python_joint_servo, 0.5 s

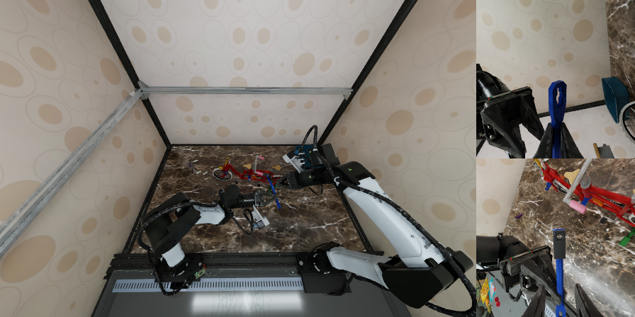R joints 19 72 75 -60 -34 9, 251 -121 276, 24 68 -69, 42 -72 -56, 31. L joints -50 100 38 67 36 108, 213 -98 224, 7 -99 8, 35 -5 -93, 9. Camera -55 63 793, 65 -1 -76, -1 -100 1
right.servo_j([0.333, 1.259, 1.304, -1.047, -0.594, 0.158])
right.gripper.move(0.031)
left.servo_j([-0.873, 1.750, 0.667, 1.174, 0.632, 1.880])
left.gripper.move(0.009)

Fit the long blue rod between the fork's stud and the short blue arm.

right.gripper.move(0.032)
left.servo_j([-0.775, 1.569, 0.599, 1.072, 0.727, 1.868])
left.gripper.move(0.000)
